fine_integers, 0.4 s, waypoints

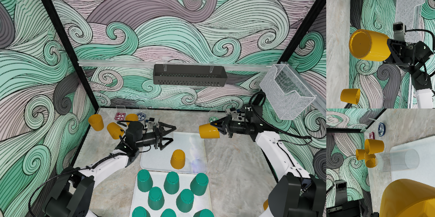R 435 -192 248, 43 79 -43, -9 -44 -89, 8. L 365 11 249, 34 -94 -10, 4 -9 100, 92. Camera -46 39 852, 69 3 -72, 5 -100 1
43514,-19177,24767,-20055,3705,-4018,773,36460,1085,24903,16490,2968,2590,9160

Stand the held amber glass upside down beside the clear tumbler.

40621,-14083,30133,-16931,3030,-2860,0,35892,1330,26828,15693,2745,2547,9260
